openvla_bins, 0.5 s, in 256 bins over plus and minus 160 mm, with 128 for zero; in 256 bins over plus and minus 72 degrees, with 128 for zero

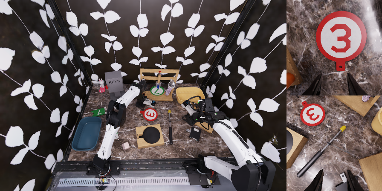R 286 146 798, -34 16 92, 81 -44 38, 39. L 3 94 973, 22 63 75, -32 77 -56, 44. Camera 873, 1 -64 -77

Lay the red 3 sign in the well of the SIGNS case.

128 128 128 128 128 128 109 128 128 128 128 128 128 122
